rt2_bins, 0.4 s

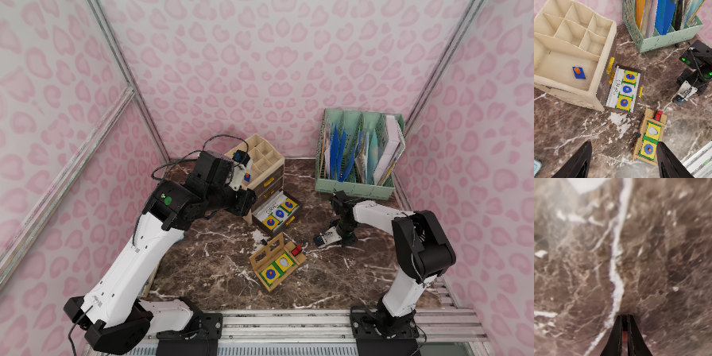R 282 -219 14, 0 0 -100, 95 31 0, 8. L 261 121 362, 57 -41 -71, -51 -86 8, 61. Camera -117 55 887, 64 1 -77, 0 -100 -1

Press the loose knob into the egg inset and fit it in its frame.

0 128 125 140 128 126 127 255 132 94 107 143 128 94 92
